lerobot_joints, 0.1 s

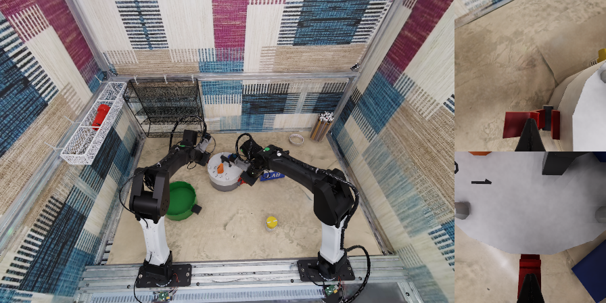R joints 36 113 93 -52 -4 -17, 356 -31 99, 19 25 -95, 80 -60 0, 0. L joints -12 115 85 -24 13 17, 496 162 91, 51 -35 -79, -56 -83 1, 0. Camera -113 60 882, 63 -1 -78, -3 -100 -1
{"right_j1.pos": 36.2, "right_j2.pos": 112.8, "right_j3.pos": 93.4, "right_j4.pos": -52.1, "right_j5.pos": -4.4, "right_j6.pos": -16.7, "right_grip.pos": 0, "left_j1.pos": -12.1, "left_j2.pos": 114.5, "left_j3.pos": 85.4, "left_j4.pos": -24.1, "left_j5.pos": 13.3, "left_j6.pos": 17.2, "left_grip.pos": 0}

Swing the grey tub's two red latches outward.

{"right_j1.pos": 36.2, "right_j2.pos": 112.8, "right_j3.pos": 93.4, "right_j4.pos": -52.1, "right_j5.pos": -4.4, "right_j6.pos": -16.7, "right_grip.pos": 0, "left_j1.pos": -12.1, "left_j2.pos": 114.3, "left_j3.pos": 85.3, "left_j4.pos": -23.8, "left_j5.pos": 13.0, "left_j6.pos": 17.0, "left_grip.pos": 0}
